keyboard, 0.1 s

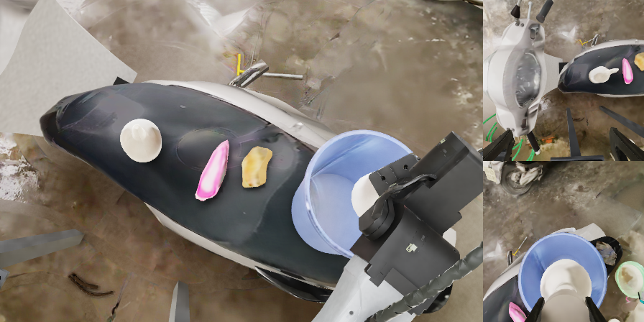R 330 582 34, 57 79 22, 46 -9 -88, 39. L -338 531 163, 22 87 43, 88 1 -47, 93. Camera 1853, 13 99 12, 99 -13 0

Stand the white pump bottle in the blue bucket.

R> d3 s1 x39
